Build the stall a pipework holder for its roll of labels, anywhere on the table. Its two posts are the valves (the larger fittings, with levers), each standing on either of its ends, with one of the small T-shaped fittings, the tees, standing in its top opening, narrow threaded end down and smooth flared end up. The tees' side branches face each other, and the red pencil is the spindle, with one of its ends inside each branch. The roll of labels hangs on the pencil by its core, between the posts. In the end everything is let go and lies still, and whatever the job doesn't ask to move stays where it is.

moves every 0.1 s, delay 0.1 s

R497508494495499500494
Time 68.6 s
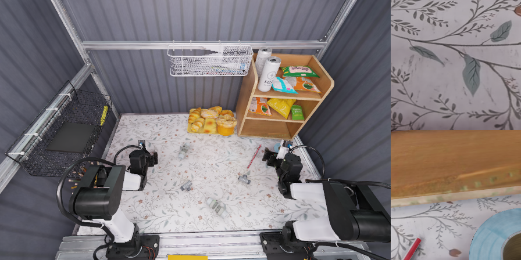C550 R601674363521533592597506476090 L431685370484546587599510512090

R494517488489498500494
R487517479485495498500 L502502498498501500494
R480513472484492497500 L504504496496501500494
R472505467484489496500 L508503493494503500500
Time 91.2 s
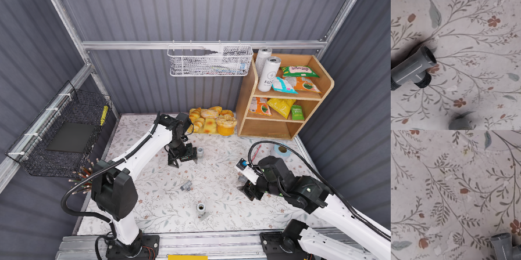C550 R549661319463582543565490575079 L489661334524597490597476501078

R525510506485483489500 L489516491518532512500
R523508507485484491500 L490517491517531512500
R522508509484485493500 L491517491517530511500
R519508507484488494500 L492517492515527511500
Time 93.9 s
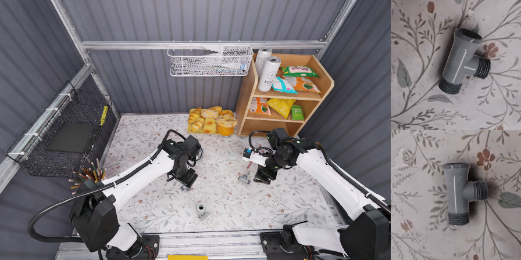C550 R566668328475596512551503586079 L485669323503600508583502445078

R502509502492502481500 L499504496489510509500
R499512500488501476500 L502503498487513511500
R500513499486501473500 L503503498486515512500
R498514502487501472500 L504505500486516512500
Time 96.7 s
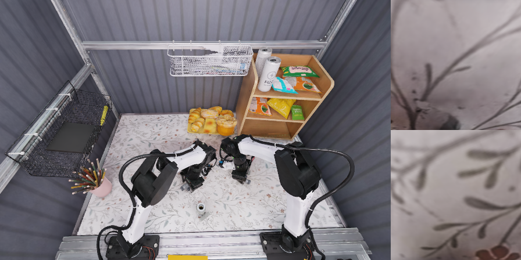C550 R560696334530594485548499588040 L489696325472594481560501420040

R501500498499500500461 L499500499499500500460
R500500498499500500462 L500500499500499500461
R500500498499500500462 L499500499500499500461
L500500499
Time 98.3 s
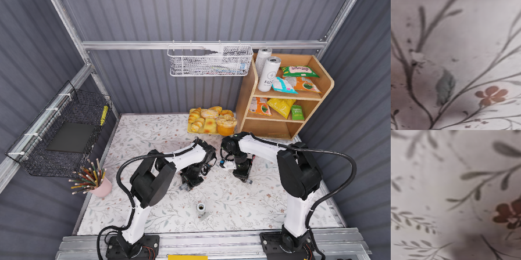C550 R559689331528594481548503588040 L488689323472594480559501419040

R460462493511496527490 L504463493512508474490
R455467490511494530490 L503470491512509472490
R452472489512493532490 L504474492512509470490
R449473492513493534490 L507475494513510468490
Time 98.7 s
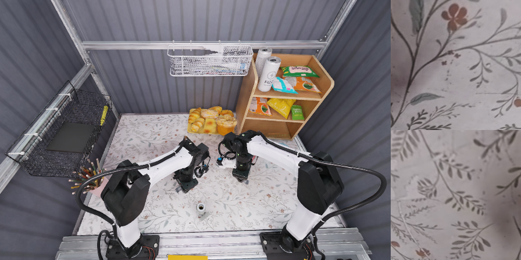C550 R549680326506599489544507590040 L484680316490599487553495415040

R446471496515493535490 L509474494514510466490
R444469498516493536490 L510473494514511465490
R442467499517493537490 L512472494515511465490
R441464500517494538490 L514471495515512464490
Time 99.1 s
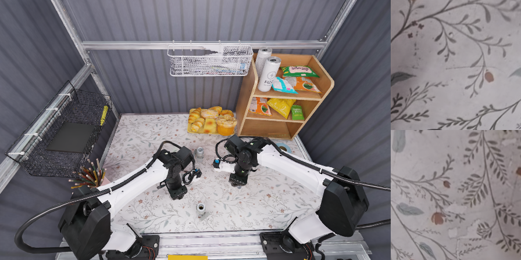C550 R539675321484599496537510593040 L480676310512599493546488412040

R440460501517495540490 L515470495516513464490
R438456502518495541490 L515467496517513463490
R437453501518496542490 L516465495519514462490
R436448501518495543490 L516462495520515462490
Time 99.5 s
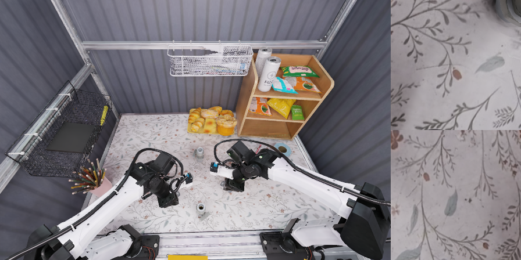C550 R526670315455589505528509596040 L478670303542591500535484408040

R435443500518495545490 L515461493521517462490
R435438500518495546490 L513460491521518462490
R438436496518494546490 L510461488522517463490
R440435493517493546490 L508462485522517465490
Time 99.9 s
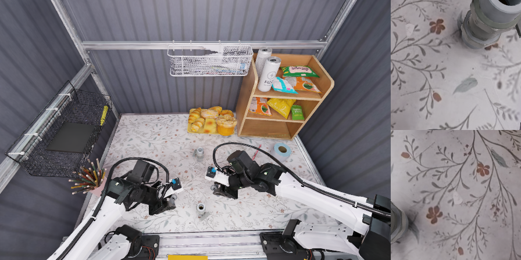C550 R514666310432573509521508597040 L477665298567574505524486404040

R447438493515494542490 L505465491520512469490
R452440493514494539490 L502468498518507473490
R461451497512496533490 L507471505515503476490
R469462499510497528490 L513473508514503478490
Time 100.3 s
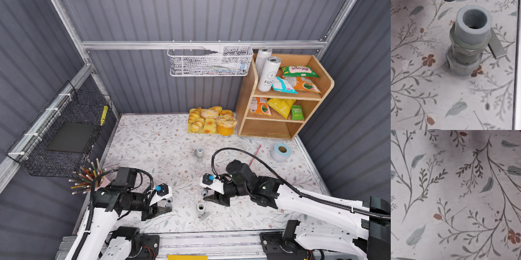C550 R504664304418557508514507599040 L475660296581558511520490403040

R476470503509498523490 L519480504513505483490
R480475505508498519490 L522484502514507487490
R481470506508498518490 L520485502513506490490
R481465506509498519490 L516484506511504491490
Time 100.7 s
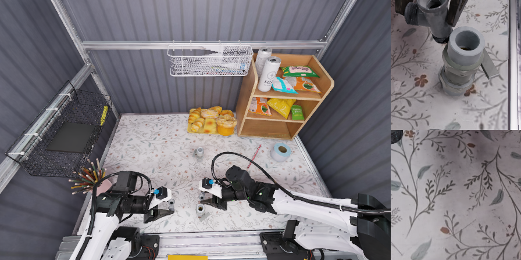C550 R503668303416554508514507599040 L478661293585552508515491402040

R483464505508498518490 L511482511510501492490
R484464505508498517490 L509482512510501493490
R484464505507498515490 L507482511510501493490
R485464505507498515490 L506482510511502494490
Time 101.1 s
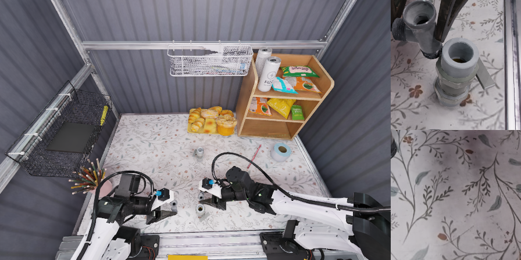C550 R502668304415551509514506599040 L480661293586550508514491401040

R485464504507498515490 L505483509511502494490
R485464504507498515490 L505483509511502494490
R485465505507498514490 L505484508510502494490
R487468505507499513490 L505486506508502495490
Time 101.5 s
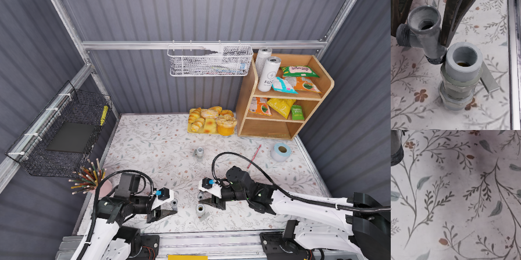C550 R501667304413549508513506599040 L481660295587548510514495401040

R489471505507499511490 L504489504505502496490
R491475505506500510490 L502492503503501498490
R493479505505500508490 L501495502
R495484504504500506490 L500496501
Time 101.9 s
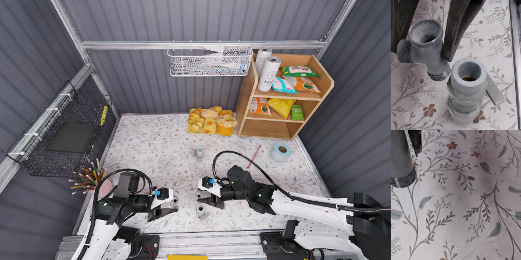C550 R499662304410542509511504599040 L482657295589544511513499401040

R497490503503501503490 L500498501
R499495503
R499497503
R500500503
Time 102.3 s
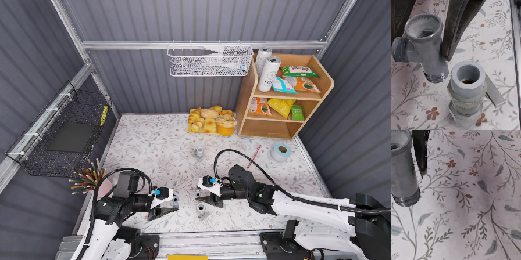C550 R498659304408539509511502599040 L482657296589544511513499401040

R501501503
R501503502
R501503502
R501503501
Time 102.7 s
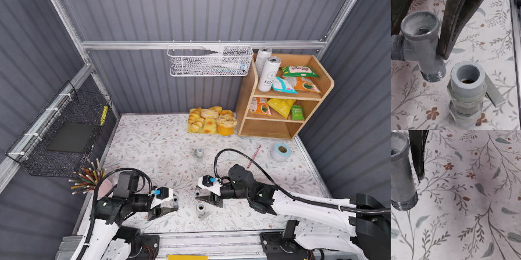C550 R498659305408538510512502599040 L482656296589544511513499401040

R501502500
R501502500
R501502500
R501502499
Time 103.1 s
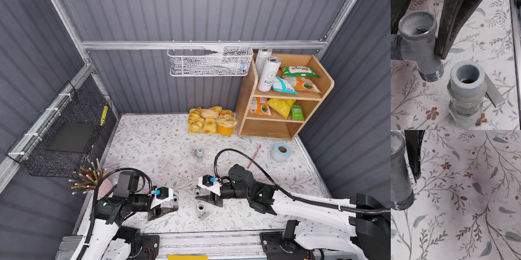C550 R498659305408539511512501599040 L482657296589544511512499401040

R501502499
R501502499
R501502499
R502502496
R503502494
R505502490
R507503487
R509507485
R510512485497500497490
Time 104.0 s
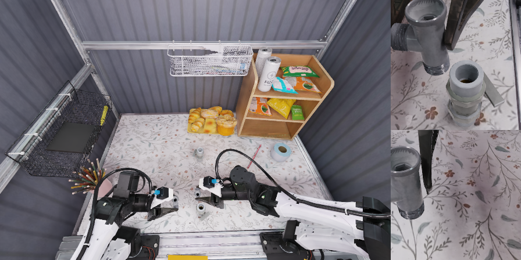C550 R498656302407536511511499599040 L482657296589544511512499401040

R509517487496501496490
R509519489497501496490
R508520492497501496490
R507518494497501497490
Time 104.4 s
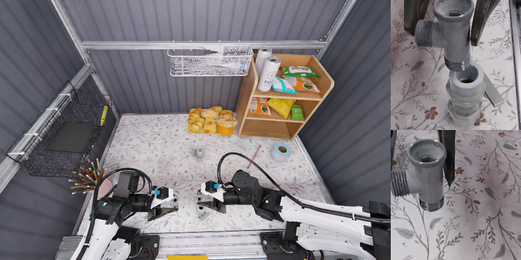C550 R500657299408537510511500599040 L482657296589544511512499401040

R505515496498501498490
R504512497
R503509497
R502507498
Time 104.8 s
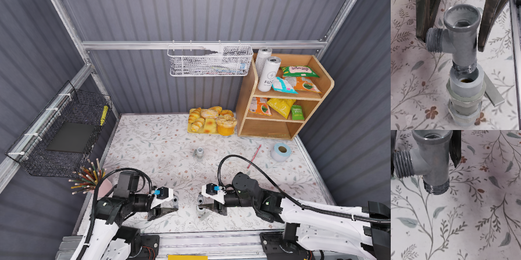C550 R501660298408539510511501599040 L482657296589544511513499401040

R502507498
R502507498
R502505499
hold
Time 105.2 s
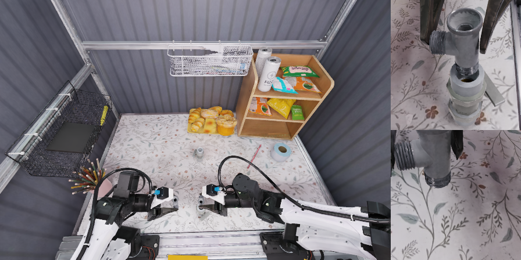C550 R501661298409540510512501599040 L482657296589545511513499401040

hold
hold
hold
hold
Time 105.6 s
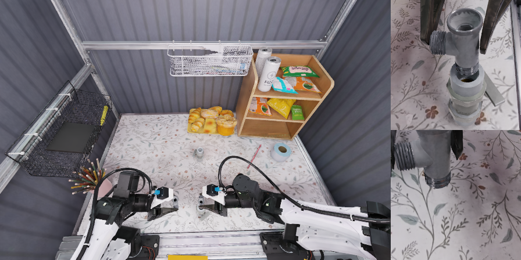C550 R501661298408539510512501599040 L482657296589545511513499401040

hold
R500503500
R500503501
R501504501
R500505502
R500506502
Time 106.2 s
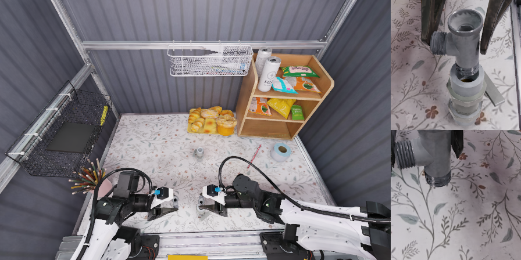C550 R501661298408539510512501599040 L482657296589545511513499401040

R500506502
R500507501
R500507501
R500507501
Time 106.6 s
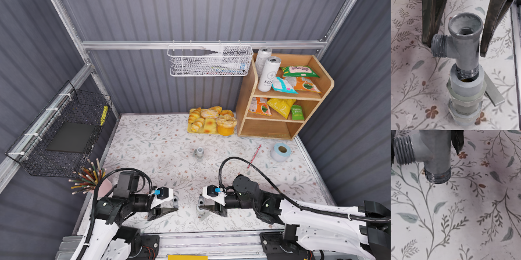C550 R502662298408538510512501599040 L482657296589545511513499401040

R499507501
R499509501
R500511501
R500510500
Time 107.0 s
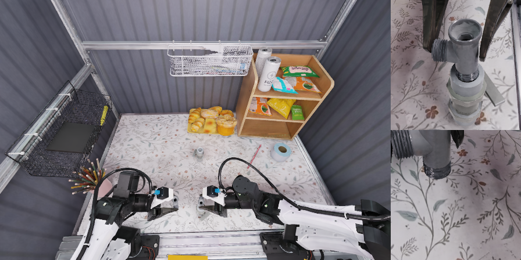C550 R501664298408539510512501599040 L482657296589545511513499401040

R500509501
R499509501
R499509501
R499507501
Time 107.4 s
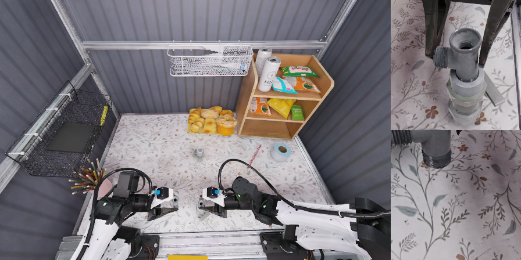C550 R502666297408539510512501599040 L482657296589545511513499401040

R499503501
R499502501
R500503500
R500504500
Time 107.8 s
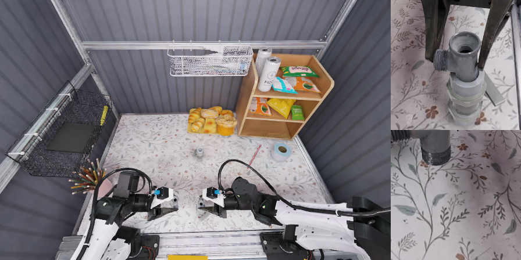C550 R501667298408538510512501599040 L482657296589545511513499401040

R500504500
R500503500
hold
hold
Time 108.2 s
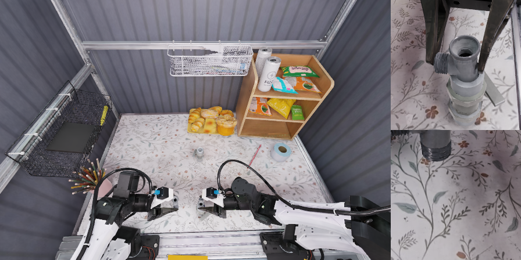C550 R501668298408539510511502599040 L482657296589545511513499401040

hold
R500500500500501500540
R501500500500501500540
R501500500500501499533
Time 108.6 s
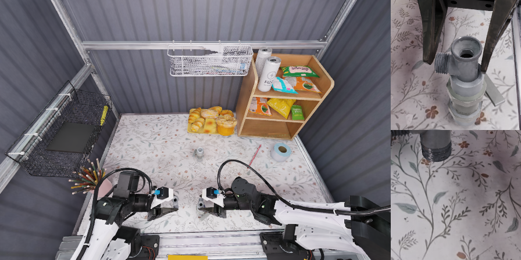C550 R501667298408538510511502599061 L482657296589545511513499401040

R501502500
R501503500
R502503500
R502502501
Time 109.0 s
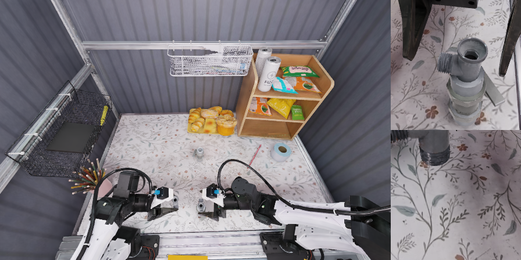C550 R501667298408538511512501599078 L482657296589545511513499401040

R506504499498500497500 L502497506501501499490
R509505498498500496500 L504494511
R517503495497499496500 L509487526501503499490
R524501493497499496500 L513479537502505498490
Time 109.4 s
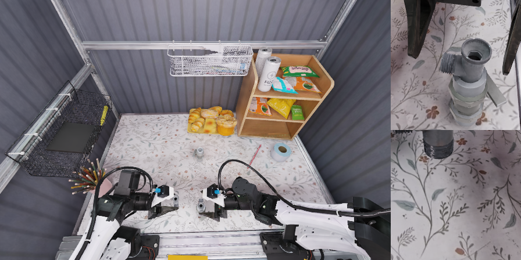C550 R503667298409540511513502599078 L482656297589545510512497401040

R530495498498500498500 L518474552503507498490
R531490503499500499500 L521472559505509497490
R529489520499504499500 L523475560506510495490
R526491533499507498500 L523476558506511494490
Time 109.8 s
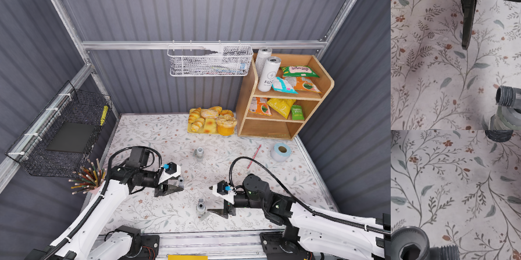C550 R513661302409538517519501598078 L488650318588547503506495400040

R520493549497511496500 L523483554504512494490
R514487561498513497500 L523488552502512494490
R511483569499514498500 L522495549500512494490
R511484571499515498500 L522500548498512494490
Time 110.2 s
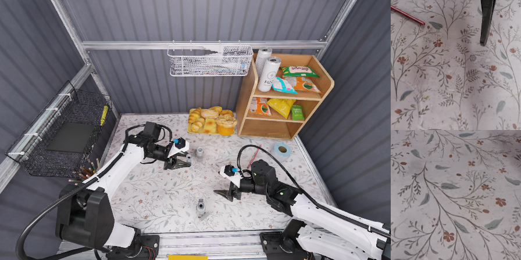C550 R520659323416542533538502593078 L496647339589545496496498400040

R511485568499515498500 L521503545498511493490
R510485565499515498500 L520505542499509493490
R505491554500512498500 L514509525498507494490
R500496545500510499500 L510513514498506494490
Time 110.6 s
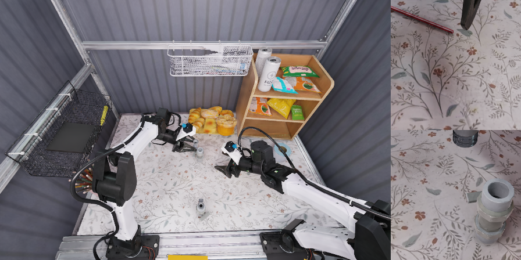C550 R524655344424544547553502585078 L502651357589544489488500401040

R494502530499506499500 L506514501497505495490
R490502522500504501500 L504514496497503495490
R489496517502502502500 L503509494497502495490
R489493514503501503500 L503506493497502495490
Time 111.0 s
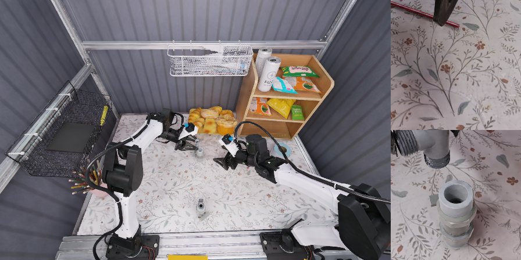C550 R524660351428548549558503582078 L503656359589543487486500401040

R490490511503500503500 L502503493497502495490
R491489508503500503500 L502502493497502495490
R492489507503500503500 L502503493496502496490
R492490506503500503500 L502503493496502496490
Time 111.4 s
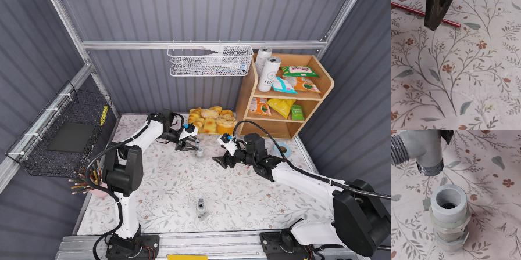C550 R523660352428548550558502581078 L503656359590543487485502401040

R493490506502500503500 L502503492495502496490
R493491505502499502500 L502502492495501496490
R494492504 L501502493495501497490
R496495502 L501501495497501498490
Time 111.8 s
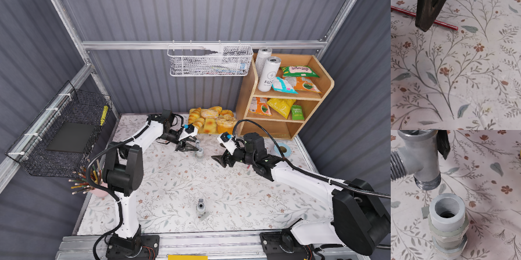C550 R522658353427546551558502581078 L504657358590541485484499401040

R498498500 L500499498
hold
hold
hold
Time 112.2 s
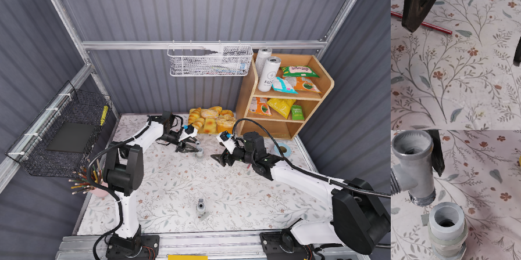C550 R521657354427545551558501582078 L504657357591539484484498401040

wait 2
L502501503
L505501505
L508501508
L511500512
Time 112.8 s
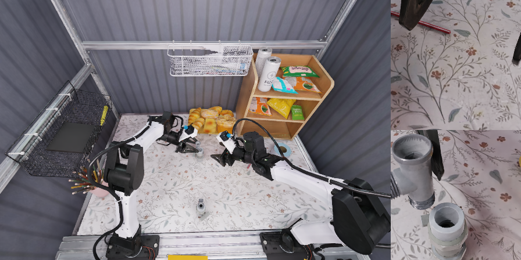C550 R521657354427545551558501582078 L504658357591539484483497401040

L509501512
L506504510
L504506508
L503507507
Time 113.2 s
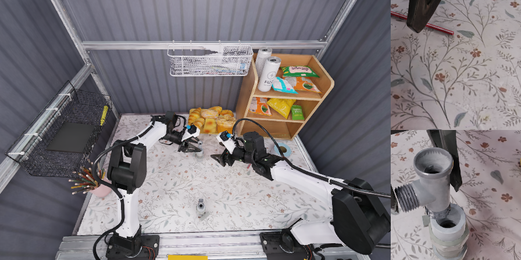C550 R521657353426545551557502582078 L507659359591539483483498402040

L502506505
L501506503
L501504502
L501504502
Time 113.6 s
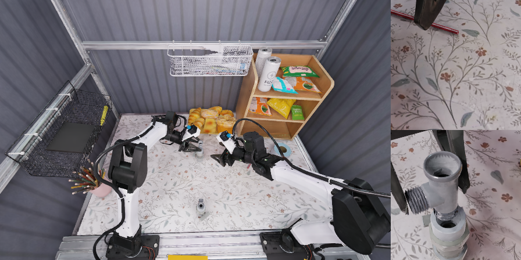C550 R521657353426545551557502582078 L507660360591539484483499401040

L501503502
L501503501
L500503501
L500503501
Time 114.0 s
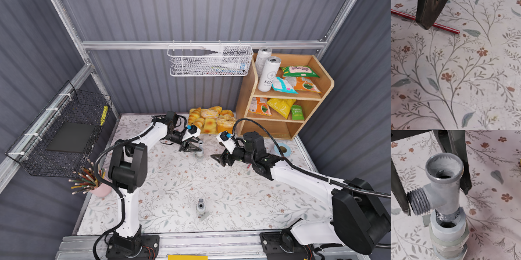C550 R521657353426545551557502582078 L507660360591539484483499401040

L499502501
hold
hold
hold
